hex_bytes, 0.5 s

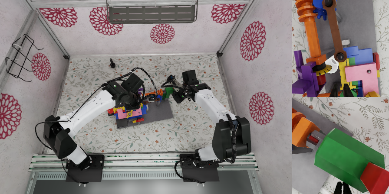R 155 787 397, -32 88 36, 74 0 67, 0. L -55 731 326, 27 93 24, 5 23 -97, 8. Camera 905, -1 90 44, 100 2 0

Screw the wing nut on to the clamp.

800800800800800800FFF7DC86B78581777D389D5A
